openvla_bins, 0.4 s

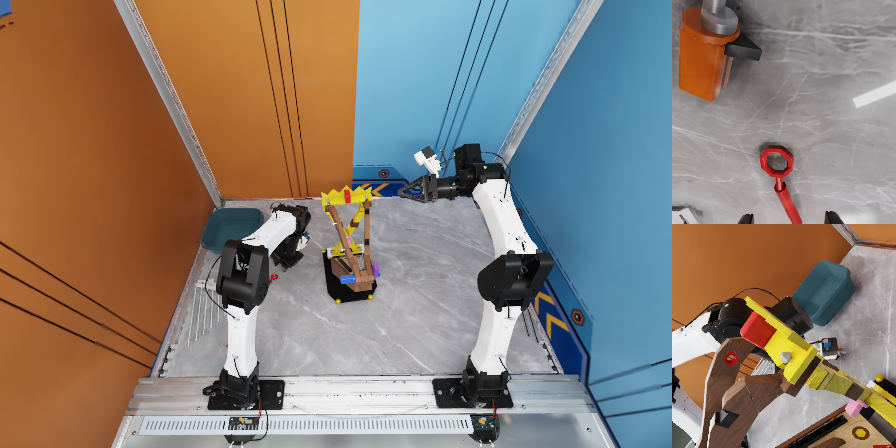R 186 -88 772, -95 8 29, 29 2 96, 38. L -188 145 944, -32 67 67, 77 59 -23, 32. Camera 876, -1 -64 -76

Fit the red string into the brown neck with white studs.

128 128 128 128 128 128 102 128 137 111 143 99 125 88
